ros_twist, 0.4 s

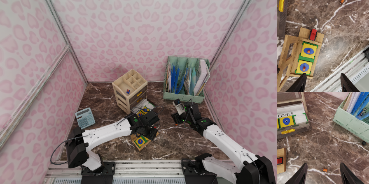R 300 -197 154, 67 25 -70, 43 -90 9, 63. L 163 -11 158, 15 -36 -92, -56 -80 22, 62. Camera -117 55 887, 64 1 -77, 0 -100 -1

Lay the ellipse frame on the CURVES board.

right_twist: {linear: {x: -0.001, y: 0.001, z: 0.000}, angular: {x: 0.00, y: 0.00, z: 0.00}}
right_gripper: {position: 0.064}
left_twist: {linear: {x: 0.033, y: 0.007, z: -0.106}, angular: {x: 0.25, y: -0.18, z: -0.41}}
left_gripper: {position: 0.062}
